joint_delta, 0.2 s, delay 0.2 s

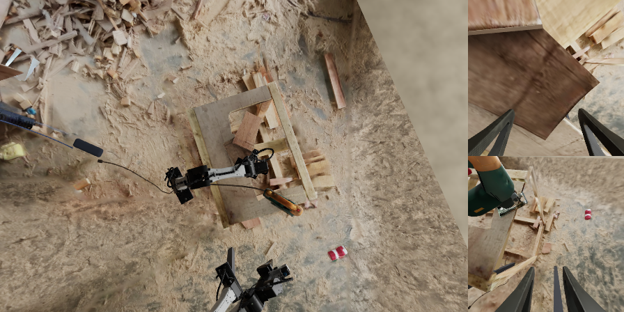R joints 5 56 56 -53 -4 5, 262 -277 903, 59 11 -80, 5 -99 -10, 40. L joints -18 120 94 -62 -8 -52, 391 209 755, 7 12 -99, 57 -82 -6, 91. Camera 280 156 2164, 6 10 -99, 88 -48 0

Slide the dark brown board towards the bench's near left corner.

R500500500500500500501 L480555544481509467499
